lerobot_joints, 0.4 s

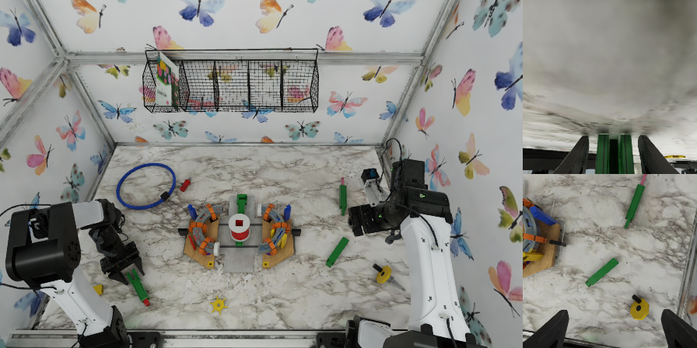R joints -12 69 73 -71 -8 -21, 255 -332 232, 41 7 -91, 19 -98 1, 90. L joints 14 106 54 -64 11 -21, 186 325 15, -36 -27 -89, 61 -79 -1, 47. Camera -122 -60 883, 63 0 -78, 0 -100 0
{"right_j1.pos": -11.8, "right_j2.pos": 69.2, "right_j3.pos": 72.8, "right_j4.pos": -71.2, "right_j5.pos": -8.1, "right_j6.pos": -21.0, "right_grip.pos": 95, "left_j1.pos": 14.4, "left_j2.pos": 105.7, "left_j3.pos": 53.8, "left_j4.pos": -63.8, "left_j5.pos": 10.5, "left_j6.pos": -20.6, "left_grip.pos": 50}

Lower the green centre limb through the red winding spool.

{"right_j1.pos": -11.8, "right_j2.pos": 69.2, "right_j3.pos": 72.8, "right_j4.pos": -71.2, "right_j5.pos": -8.1, "right_j6.pos": -21.0, "right_grip.pos": 96, "left_j1.pos": 14.4, "left_j2.pos": 105.6, "left_j3.pos": 53.8, "left_j4.pos": -63.8, "left_j5.pos": 10.5, "left_j6.pos": -20.7, "left_grip.pos": 5}
